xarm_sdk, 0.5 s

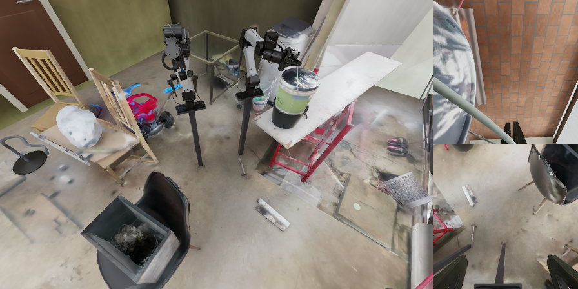R 269 -274 321, 49 0 -87, -1 -100 -1, 92. L 299 307 374, 85 53 2, -3 1 100, 5. Camera 981 -344 810, -59 18 -79, 31 95 -1
right.set_servo_cartesian([269.0, -273.6, 321.2, -179.4, -29.4, -0.8])
right.set_gripper_position(849)
left.set_servo_cartesian([299.0, 307.1, 374.0, 89.1, 1.3, 121.9])
left.set_gripper_position(42)

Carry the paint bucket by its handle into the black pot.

right.set_servo_cartesian([269.0, -273.6, 321.3, -179.3, -29.4, -0.8])
right.set_gripper_position(850)
left.set_servo_cartesian([281.7, 286.6, 351.7, 90.6, -0.5, 123.1])
left.set_gripper_position(180)
